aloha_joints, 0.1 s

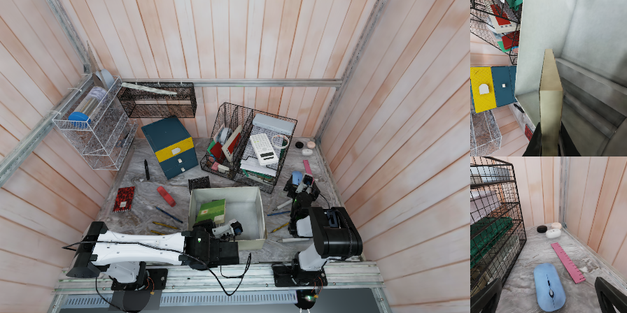R joints -2 90 11 73 19 4, 357 -371 122, 93 -35 -10, -35 -93 -5, 97. L joints -88 90 75 -73 -51 -10, 141 32 189, 77 0 -64, -62 -23 -75, 16. Camera -120 -55 886, 63 -1 -77, -2 -100 0
[-1.529, 1.571, 1.311, -1.269, -0.881, -0.181, 0.16, -0.030, 1.566, 0.195, 1.273, 0.327, 0.077, 1.00]

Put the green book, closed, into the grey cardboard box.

[-1.517, 1.556, 1.288, -1.247, -0.877, -0.165, 0.00, -0.030, 1.566, 0.195, 1.273, 0.327, 0.077, 1.00]
